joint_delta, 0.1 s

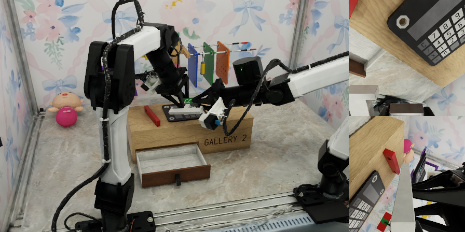R joints 56 73 43 10 3 -108, 242 29 229, 57 75 -34, -5 44 89, 12. L joints -32 95 93 -70 20 -85, 275 65 221, 6 -44 -89, 74 -58 34, 30. Camera -658 297 701, 85 -19 -49, -21 -98 0

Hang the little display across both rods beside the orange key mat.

R500501504491499502488 L501500500500502501470
